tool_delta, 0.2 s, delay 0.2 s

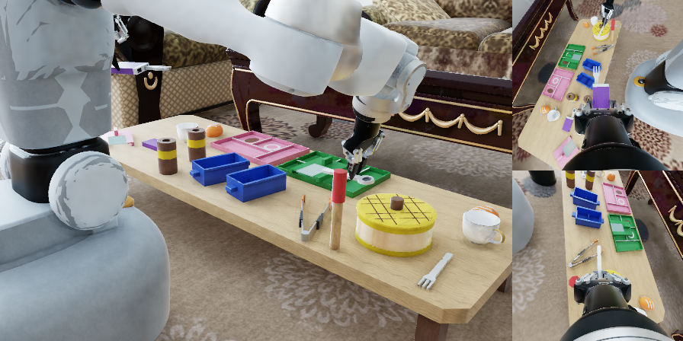R 212 400 983, -3 91 42, 77 -25 59, 12. L -329 218 1263, 40 91 -7, -43 12 -89, 52. Camera 733, 0 37 93, 100 -1 0

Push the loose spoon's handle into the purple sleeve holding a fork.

R598486530507515444488 L605534554509504502459
